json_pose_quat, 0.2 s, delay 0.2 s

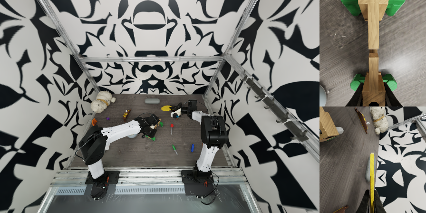R 465 -160 133, 40 87 -29, 42 11 90, 5. L 277 4 59, 22 -12 -97, -48 -88 0, 26. Camera -54 -57 801, 63 -1 -78, -1 -100 1
{"right": {"position": [0.465, -0.160, 0.133], "rotation": [0.027, 0.303, 0.744, 0.595], "gripper": 0.005}, "left": {"position": [0.277, 0.004, 0.059], "rotation": [0.031, 0.961, -0.247, 0.124], "gripper": 0.026}}

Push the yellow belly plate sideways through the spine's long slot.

{"right": {"position": [0.457, -0.167, 0.135], "rotation": [0.024, 0.289, 0.745, 0.601], "gripper": 0.000}, "left": {"position": [0.277, 0.004, 0.069], "rotation": [0.032, 0.961, -0.246, 0.125], "gripper": 0.000}}
